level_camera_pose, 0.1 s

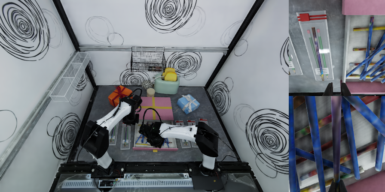R 93 844 273, 5 100 4, 86 -3 -50, 6. L -72 754 374, 0 100 -1, 100 0 -3, 11. Camera 884, 2 77 64, 100 -2 0
R523711318505600504586497450006 L482688344500600499600500497011

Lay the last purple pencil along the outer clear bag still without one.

R526696321503600504591499458000 L487688344500600499600500497010
